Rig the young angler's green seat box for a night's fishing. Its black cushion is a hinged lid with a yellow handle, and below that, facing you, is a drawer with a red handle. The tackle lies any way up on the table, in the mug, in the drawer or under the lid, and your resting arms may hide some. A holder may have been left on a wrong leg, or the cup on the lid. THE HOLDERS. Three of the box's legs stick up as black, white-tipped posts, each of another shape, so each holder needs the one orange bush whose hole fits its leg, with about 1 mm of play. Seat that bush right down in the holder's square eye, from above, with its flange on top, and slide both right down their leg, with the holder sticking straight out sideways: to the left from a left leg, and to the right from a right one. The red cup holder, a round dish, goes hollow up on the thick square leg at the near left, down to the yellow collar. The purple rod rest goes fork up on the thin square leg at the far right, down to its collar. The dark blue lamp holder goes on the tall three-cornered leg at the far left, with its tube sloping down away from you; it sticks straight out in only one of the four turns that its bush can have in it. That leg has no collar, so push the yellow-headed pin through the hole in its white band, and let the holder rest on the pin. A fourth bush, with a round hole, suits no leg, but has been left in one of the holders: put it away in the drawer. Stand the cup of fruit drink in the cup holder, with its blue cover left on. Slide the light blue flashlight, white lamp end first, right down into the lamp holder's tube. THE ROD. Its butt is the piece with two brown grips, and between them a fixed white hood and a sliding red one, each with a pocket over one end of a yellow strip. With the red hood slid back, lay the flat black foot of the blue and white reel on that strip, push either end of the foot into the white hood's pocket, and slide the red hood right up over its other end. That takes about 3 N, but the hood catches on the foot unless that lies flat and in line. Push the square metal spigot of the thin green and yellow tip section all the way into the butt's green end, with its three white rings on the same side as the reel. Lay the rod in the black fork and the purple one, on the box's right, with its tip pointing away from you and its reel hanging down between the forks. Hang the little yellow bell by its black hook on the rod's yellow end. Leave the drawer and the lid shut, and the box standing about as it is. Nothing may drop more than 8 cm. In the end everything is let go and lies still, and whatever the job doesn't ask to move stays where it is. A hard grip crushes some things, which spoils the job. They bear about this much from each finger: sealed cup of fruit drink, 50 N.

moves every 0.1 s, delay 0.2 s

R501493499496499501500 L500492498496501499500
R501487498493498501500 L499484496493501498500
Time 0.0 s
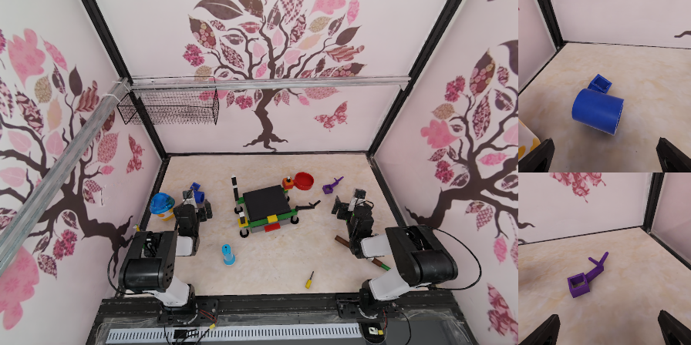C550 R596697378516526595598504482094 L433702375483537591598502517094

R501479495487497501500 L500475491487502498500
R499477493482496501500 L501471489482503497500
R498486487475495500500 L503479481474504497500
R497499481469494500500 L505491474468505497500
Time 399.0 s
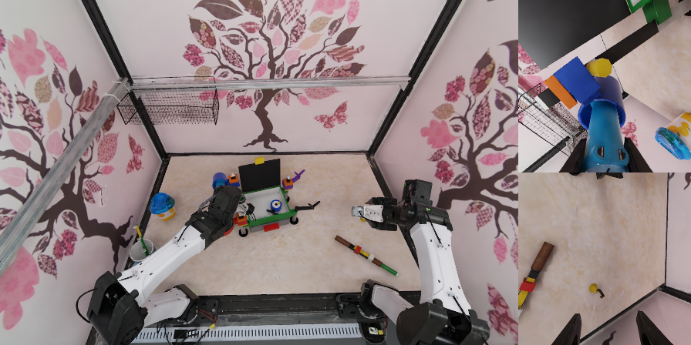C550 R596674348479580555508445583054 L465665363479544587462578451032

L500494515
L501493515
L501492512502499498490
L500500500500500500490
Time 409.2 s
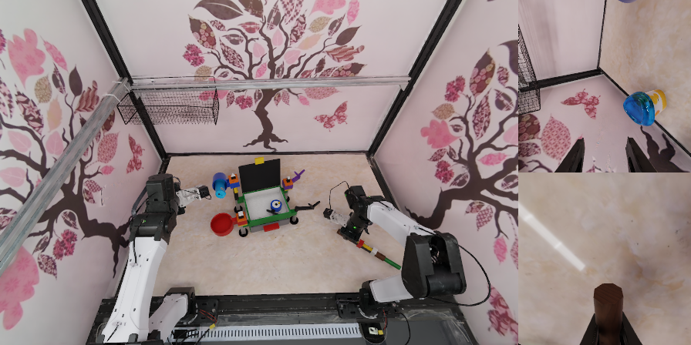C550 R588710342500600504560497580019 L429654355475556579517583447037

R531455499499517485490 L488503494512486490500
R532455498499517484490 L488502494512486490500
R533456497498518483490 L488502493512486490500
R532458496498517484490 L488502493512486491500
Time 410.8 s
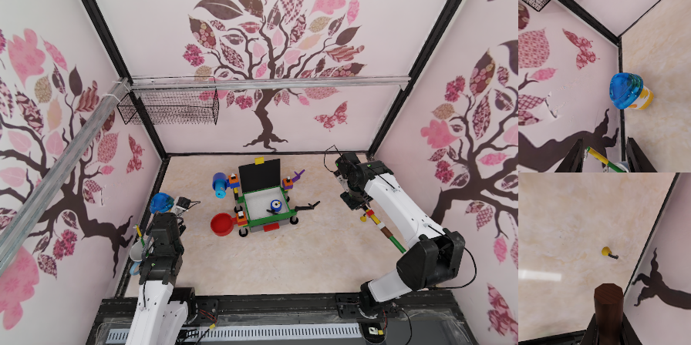C550 R593674359539589526581454537019 L419669340449537578565575507037

R482473526524509502490 L490505491511487491500
R479472526526509504490 L489506490511486491500
R477470526528511505490 L488505489513485489500
R481472523524509504490 L490504491510488492500
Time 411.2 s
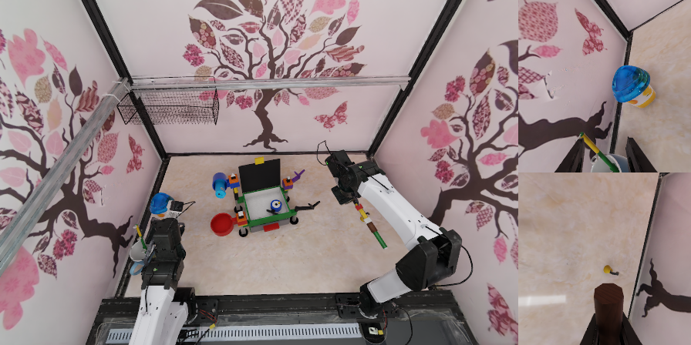C550 R586670365539584538584451524019 L416672337443534574571567524037

R476469523526509507490 L489507488510486491500
R474466523528510509490 L487510485510484490500
R479469520524509507490 L489509487508486492500
R474466519526509510490 L486511485508484491500
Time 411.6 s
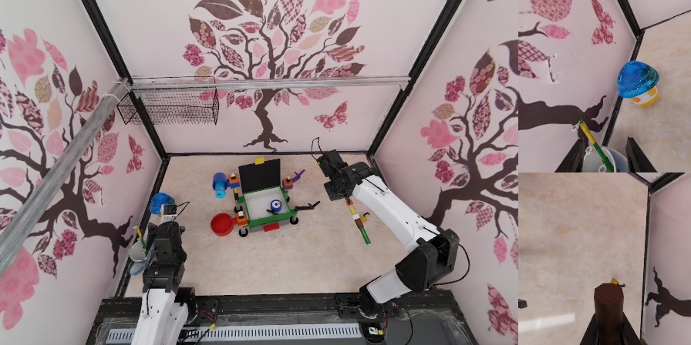C550 R578667369536579550587452511019 L414674335437533570573557538037

R473463519527510512490 L484513482509482490500
R479467516524509510490 L486512484506485492500
R474464516525509513490 L486513483507484491500
R472461515526510515490 L487513483509483490500
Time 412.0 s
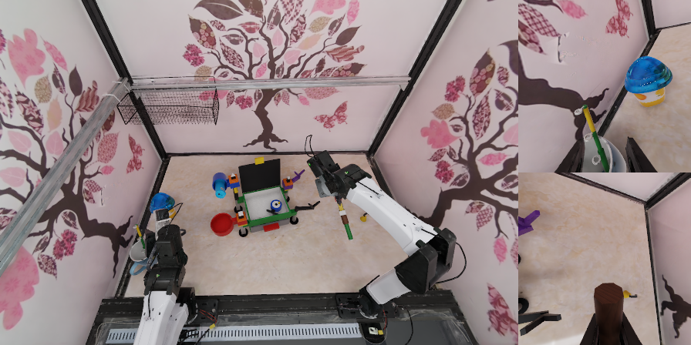C550 R569662372532572561591459501019 L411677331431533565571545554037

R464457513528510519490 L486514488509484489500
R461455511530510521490 L485513493509486490500
R463454509529511523490 L483510501505491494500
R464454507529511525490 L482509508501496497500
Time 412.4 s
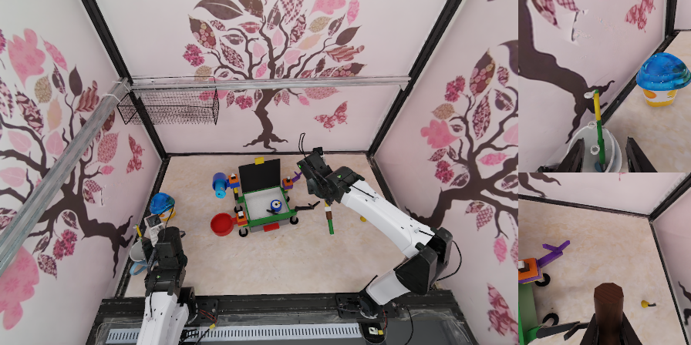C550 R560658373527566570595468493019 L408680328426534559568534565037

R464452505528510527490 L489504509
R465452502527510528490 L496500509500503500500
R466450499525510530490 L501497507500504501500
R467449497525510531490 L501498505499503502500
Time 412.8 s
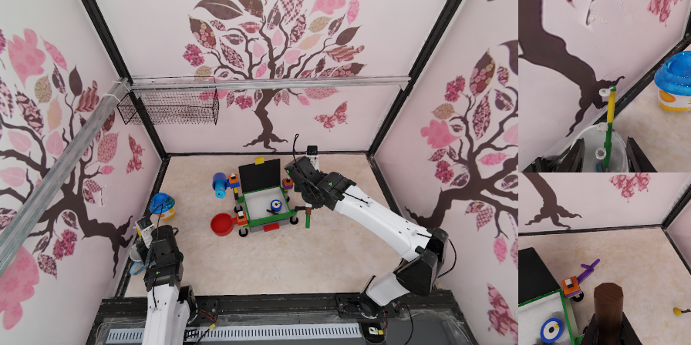C550 R546651373517555581598491485019 L402683328422537551562527574037

R468450495523509532490 L501500503498503502500
R469452493522509533490 L501500503498502502500
R471451491520509534490
R472450489520508535490
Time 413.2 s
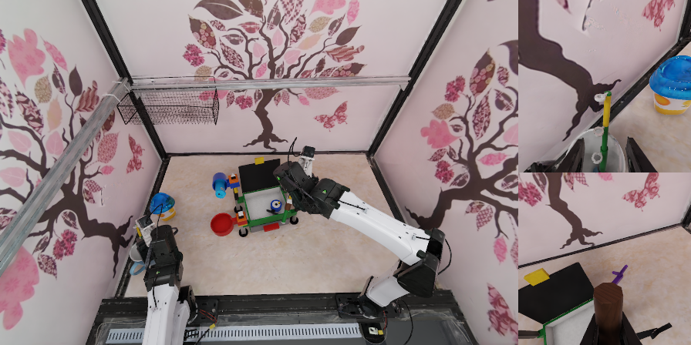C550 R534643370508545589597517483019 L402683329423536554563527573037

R474451487518508535490
R475452485517508536490
R477451483516507537490
R479452482515507537490
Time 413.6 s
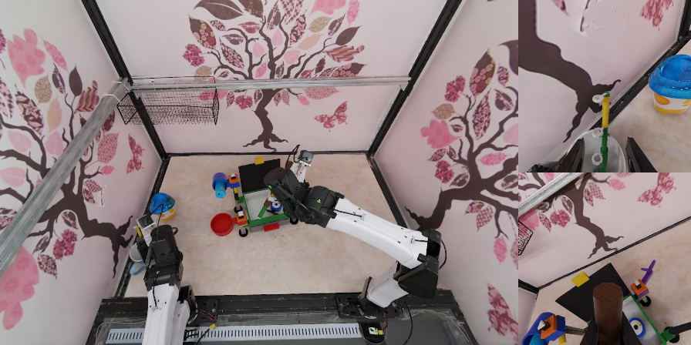C550 R523636364499536593589542485019 L402683329424535554564528572037

R482455481513507538490
R484457481512507539490
R491468483510507540490
R497478486508507540490
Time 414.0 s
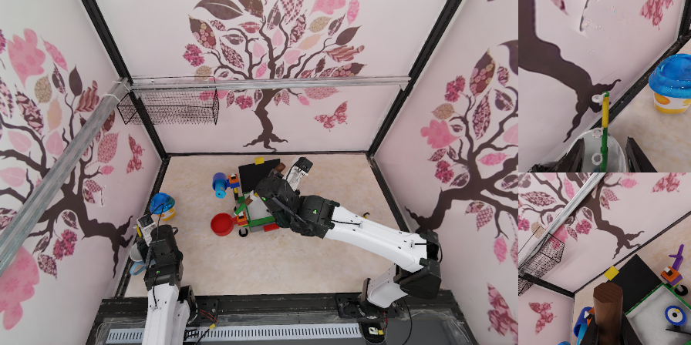C550 R514630358491527596575565489019 L402683329424536554564528572037

R506495490505507539490
R514501492503506538490
R522503498502507537490
R525503503502508536490
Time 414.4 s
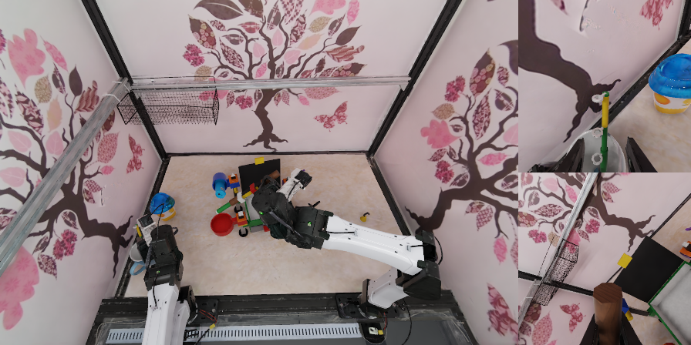C550 R510634354488522597556582488019 L402683329424536554564528572037

R519493504503506530490
R514496503503505526490
R511497501503504524490
R511501500502503523490
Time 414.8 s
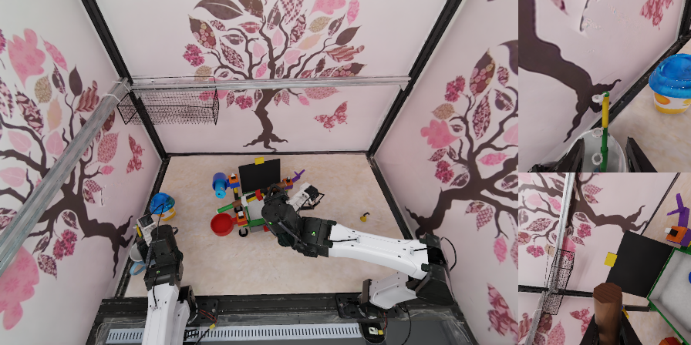C550 R515643353488522597538591484019 L402683329423536554564528572037

R510495501502503520490
R509490501503503519490
R509486501503503517490
R509488500503503516490
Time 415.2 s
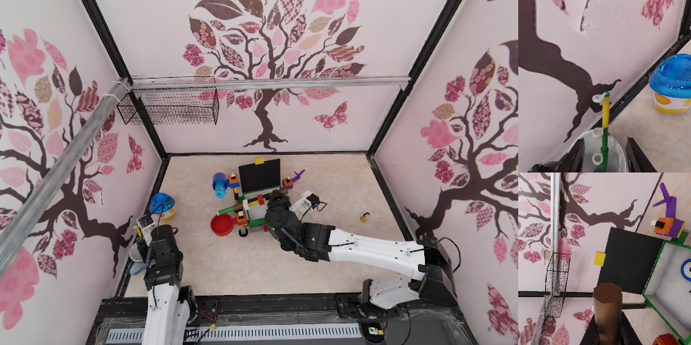C550 R517651353487523596530594481019 L402683329423536554563529572037

R509487501503503514490
R508487501503503513490
R508486501504503513490
R508486502504503513490
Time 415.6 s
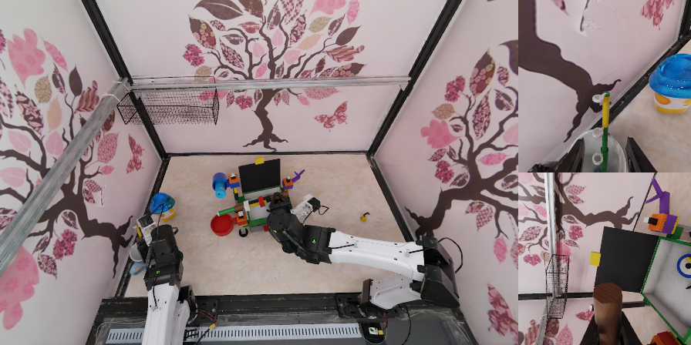C550 R517654352486524596526595480019 L402683329423536554563529572037

R508486502504503513490
R507483502504503512490
R507479502504503512490
R506478502504503512490
